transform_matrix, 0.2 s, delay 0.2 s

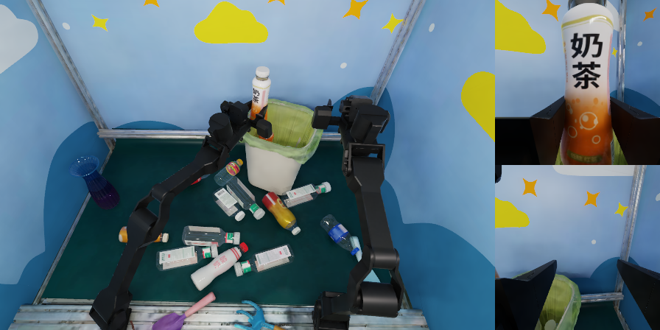R 459 -340 459, 100 -8 -1, -8 -100 0, 79. L 558 -105 379, 78 -58 24, -59 -80 0, 39. Camera -139 -67 889, 65 0 -76, 1 -100 1
right matrix: 0.007 -0.079 0.997 0.459 0.000 -0.997 -0.079 -0.340 1.000 0.000 -0.007 0.459; gripper: 0.079
left matrix: -0.193 -0.595 0.780 0.558 0.139 -0.804 -0.579 -0.105 0.971 -0.003 0.238 0.379; gripper: 0.039

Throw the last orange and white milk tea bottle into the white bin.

right matrix: 0.006 -0.080 0.997 0.459 0.000 -0.997 -0.080 -0.340 1.000 0.000 -0.006 0.460
left matrix: -0.198 -0.596 0.778 0.557 0.140 -0.803 -0.580 -0.105 0.970 -0.006 0.243 0.382; gripper: 0.079
